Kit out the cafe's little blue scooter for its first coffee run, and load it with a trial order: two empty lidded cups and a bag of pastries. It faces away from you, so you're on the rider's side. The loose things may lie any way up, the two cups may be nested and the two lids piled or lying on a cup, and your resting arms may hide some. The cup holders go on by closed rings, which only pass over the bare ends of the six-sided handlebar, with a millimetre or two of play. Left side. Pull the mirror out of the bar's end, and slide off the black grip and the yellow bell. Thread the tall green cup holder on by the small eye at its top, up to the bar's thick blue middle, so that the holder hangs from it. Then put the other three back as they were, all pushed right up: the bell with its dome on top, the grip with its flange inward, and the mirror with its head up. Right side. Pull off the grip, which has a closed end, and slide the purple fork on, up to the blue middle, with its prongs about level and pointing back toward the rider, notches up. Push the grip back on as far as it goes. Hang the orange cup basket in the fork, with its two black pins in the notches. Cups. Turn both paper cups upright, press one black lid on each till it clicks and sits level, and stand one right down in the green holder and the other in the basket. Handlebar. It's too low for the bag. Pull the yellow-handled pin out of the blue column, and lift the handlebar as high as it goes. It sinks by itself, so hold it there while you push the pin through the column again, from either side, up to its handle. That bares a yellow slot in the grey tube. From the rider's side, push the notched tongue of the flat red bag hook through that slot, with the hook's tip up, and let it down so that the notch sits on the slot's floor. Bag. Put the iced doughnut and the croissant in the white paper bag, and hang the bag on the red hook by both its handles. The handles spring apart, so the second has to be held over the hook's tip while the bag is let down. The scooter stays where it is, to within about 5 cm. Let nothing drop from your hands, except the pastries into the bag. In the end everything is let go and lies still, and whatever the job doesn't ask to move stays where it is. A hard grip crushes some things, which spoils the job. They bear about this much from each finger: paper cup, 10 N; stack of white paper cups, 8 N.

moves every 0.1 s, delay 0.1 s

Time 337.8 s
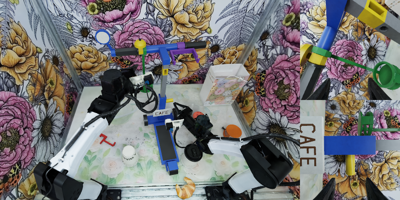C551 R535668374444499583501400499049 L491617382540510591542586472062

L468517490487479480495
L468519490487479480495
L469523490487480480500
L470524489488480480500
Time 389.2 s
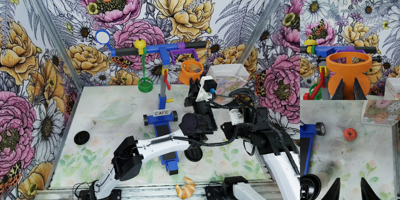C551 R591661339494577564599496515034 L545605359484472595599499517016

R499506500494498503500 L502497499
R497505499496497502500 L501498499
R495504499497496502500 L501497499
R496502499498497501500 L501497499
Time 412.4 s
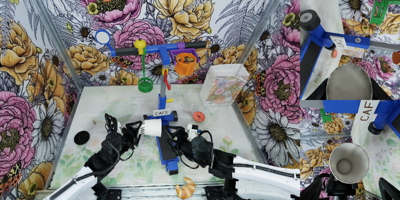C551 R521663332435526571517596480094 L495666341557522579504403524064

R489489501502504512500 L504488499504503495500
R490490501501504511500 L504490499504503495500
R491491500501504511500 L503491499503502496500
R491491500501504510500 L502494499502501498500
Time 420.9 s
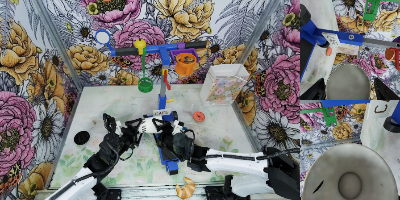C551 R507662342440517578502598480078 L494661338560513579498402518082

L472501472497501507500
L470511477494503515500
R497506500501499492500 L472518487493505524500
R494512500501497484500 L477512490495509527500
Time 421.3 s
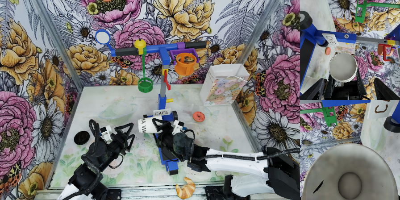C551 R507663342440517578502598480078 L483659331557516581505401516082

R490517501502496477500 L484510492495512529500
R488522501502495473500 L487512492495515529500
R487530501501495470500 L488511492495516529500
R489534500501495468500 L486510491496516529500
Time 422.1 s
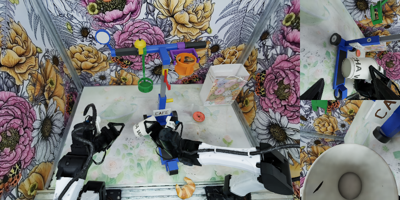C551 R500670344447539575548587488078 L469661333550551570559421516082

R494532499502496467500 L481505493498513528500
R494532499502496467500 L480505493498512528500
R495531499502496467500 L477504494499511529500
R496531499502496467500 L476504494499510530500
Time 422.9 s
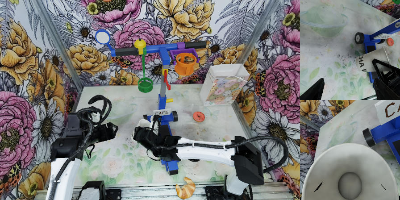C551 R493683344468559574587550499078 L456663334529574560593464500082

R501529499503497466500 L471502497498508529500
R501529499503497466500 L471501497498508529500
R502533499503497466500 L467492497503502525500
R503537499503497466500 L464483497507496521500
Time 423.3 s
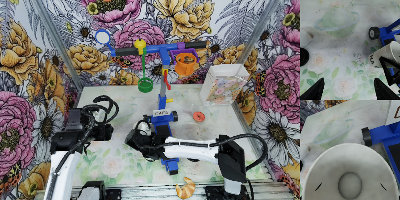C551 R489689345481563575597525504078 L448664335513580558599489492082

R507543498502498474500 L461473497513489514500
R509547497502499481500 L461464498518485510500
R511535497502500488500 L462459501521483506500
R509525498502500491500 L464459503521483505500
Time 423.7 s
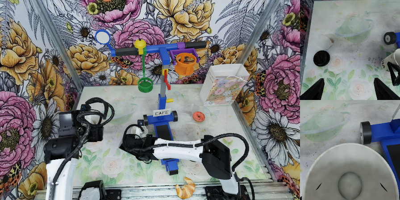C551 R490699345490565575599508507078 L437657334495571570600502505082

R506516498502501494500 L475471503515488503500
R504513498502501495500 L478473503514489502500
R505514498502501495500 L479475503513489501500
R505514498502501495500 L478475502513488501500
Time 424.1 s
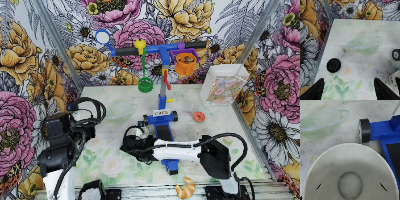C551 R490699345491565576600507507078 L429649334483559579598504518082

R505513498501501495500 L485482502510492500500
R504510498500501496500 L487485501509493499500
R503505499 L488487501508493499500
R503502499 L489488500508493499500
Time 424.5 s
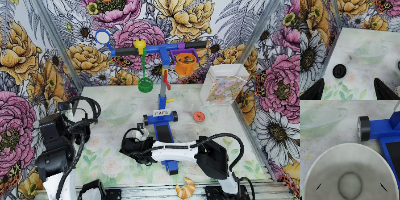C551 R490702344493564577600503507078 L424644334475551582596504526082

R503502500 L491488501507494499500
R503502500 L491489500506494498500
R503502500 L491490500506494498500
R503502499 L491490500506495498500
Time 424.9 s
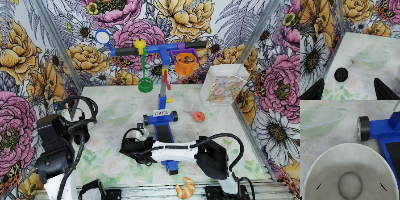C551 R491702344493564577600503507078 L421641335472547584595503530082

R502502499 L491490500506495499500
R502502500 L494493499505496499500
R502502500 L497495499504497498500
R501502500 L498496499502498498500
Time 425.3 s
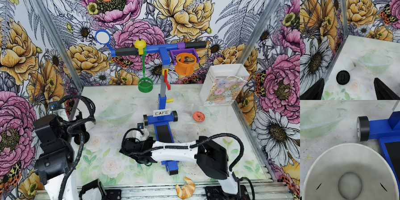C551 R491702344493564577600503506078 L419639335469543585594503533082

L498497499502498498500
L499498499
R501502499 L499498500
L499498499
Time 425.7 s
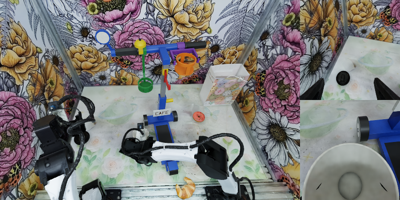C551 R491702344493564577600503506078 L419639335469543585594502534082

hold
hold
hold
hold
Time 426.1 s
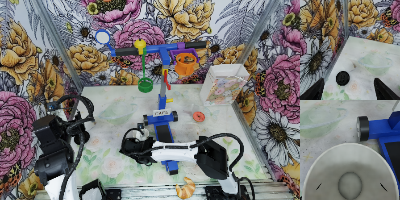C551 R491702344493564577600503506078 L419639334468542585594500535082

hold
hold
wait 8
R500501499500499500516
R500501499500499500516
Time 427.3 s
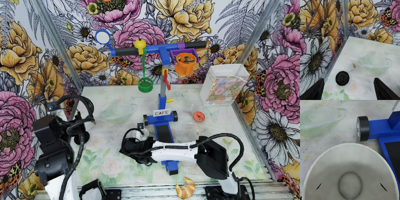C551 R492703344494565576600501506084 L419639334468542585594500535082

R499499501501500501510
R494491504503500504500
R493488505504500505500
R493488505503500505500
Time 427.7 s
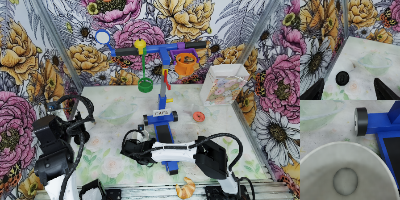C551 R493706343496567575600499507094 L419639334468542585594500535082

R495477490503501504500
R498466475503501503500
R507460466501499503500
R514453463500497503500
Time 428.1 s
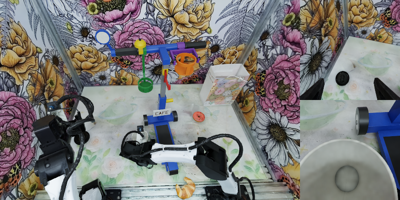C551 R492703337494567574600498509094 L419639334468542585594500535082

R521455470499498504500
R533467476497497501500
R539479477494496498500
R543485476492493496500
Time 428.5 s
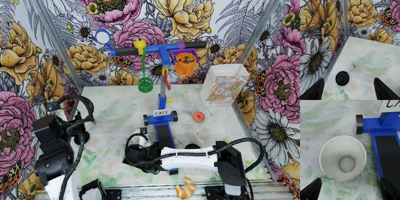C551 R499692330489567573599501513094 L419639334468542585594500535082

R542483478490492497500
R543484481489490496500
R544485484489490496500
R546489487488489494500
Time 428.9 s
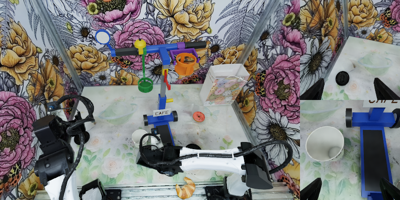C551 R512686324485574566598501521094 L419639334468542585594500535082

R548492490488489493500
R547493491487489493500
R548494490487488493500
R548494490487488493500
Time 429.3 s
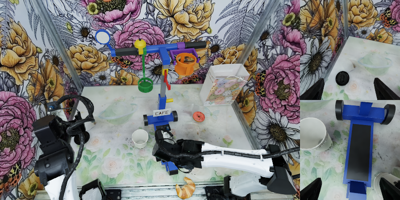C551 R526683324484581557596499528094 L419639334468542585594500535082

R548496489487487493500
R548496486487487493500
R547498483487486494500
R544498482488487494500
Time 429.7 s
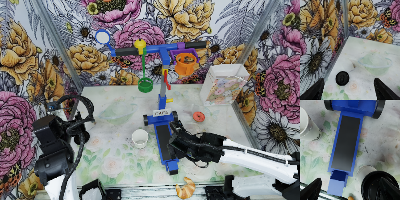C551 R541680323484587547593498536094 L419639334468542585594500535082

R532500484490489495500
R526502483491489496500
R523503483491490497500
R523502483492492498500
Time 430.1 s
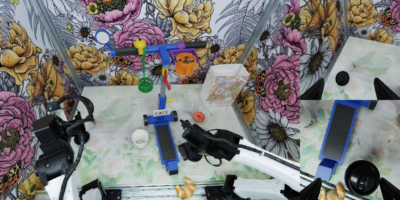C551 R549679321484590541590497543094 L419639334468542585594500535082

R519500485494493499500
R515501486494493499500
R513501487495494499500
R512501489495495499500
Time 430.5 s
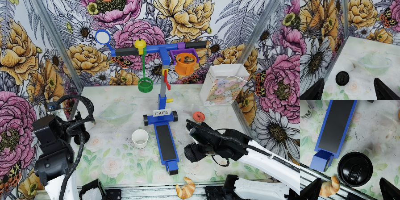C551 R555679319483592535588498548094 L419639334468542585594500535082

R511501489495496500500
R511501490496496500500
R510501489496496500500
R507501490496497500500
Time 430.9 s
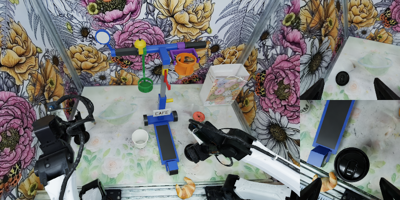C551 R558679318483593533587498550094 L419639334468542585594500535082

R505501492497498500500
R503501493497498501500
R502500494
R502500494
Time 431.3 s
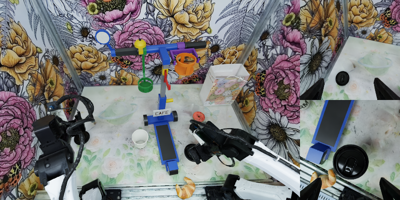C551 R559679317483593532586498551094 L419639334468542585594500535082

R502500494
R501500495
R501501497
hold
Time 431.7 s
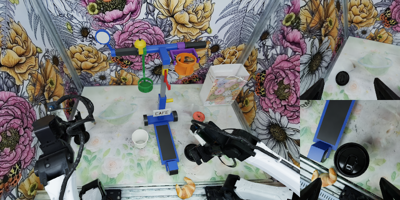C551 R560679316481594530585500552094 L419639334468542585594500535082

hold
hold
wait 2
R498510506500501499500
R496517510499501498500
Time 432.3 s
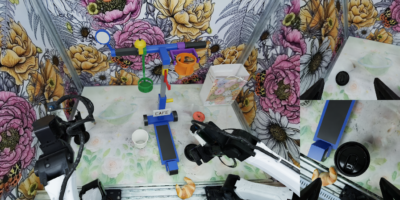C551 R560679315482594529585500552094 L419639334468542585594500535082

R494521513
R491518514
R491513512
R491510511503499502500
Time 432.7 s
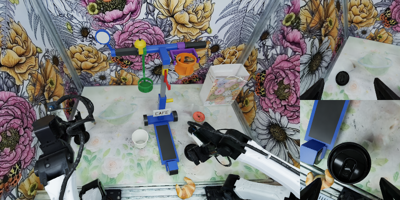C551 R560687317486595527586498551094 L419639334468542585594500535082

R491508510502499502500
R491508509
R492506508
R493506507
